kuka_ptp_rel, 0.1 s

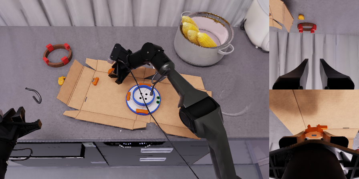R joints 27 138 -128 39 59 -62, 475 73 75, 19 68 -71, -96 26 -1, 40. L joints 8 34 -32 3 27 -3, 231 339 203, 91 16 -39, -17 98 0, 20. Camera -8 -2 711, 52 -2 -85, -3 -100 0

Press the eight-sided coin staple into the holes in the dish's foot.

R: PTP_REL {A1 -1.89, A2 -4.89, A3 6.96, A4 1.51, A5 0.28, A6 -4.11}
R: GRIP(0.0)
L: GRIP(19.2)
